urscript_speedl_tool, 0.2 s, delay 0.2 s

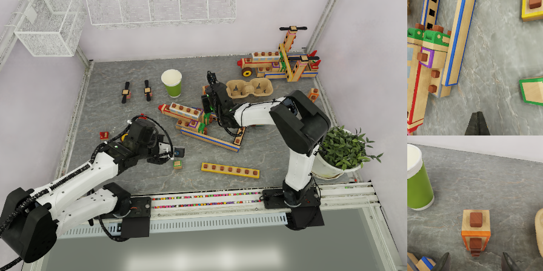R 11 745 584, -25 51 82, 96 0 30, 49. L -138 751 352, 49 75 43, -7 53 -84, 0. Camera 844, -2 88 47, 100 2 0

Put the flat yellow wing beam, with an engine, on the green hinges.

speedl(in_tool([-0.008, 0.004, 0.071, -0.01, 0.00, 0.00]), a=5) # right
rq_move(115) # right
speedl(in_tool([0.001, -0.002, 0.000, 0.01, 0.01, 0.00]), a=5) # left
rq_move(255) # left
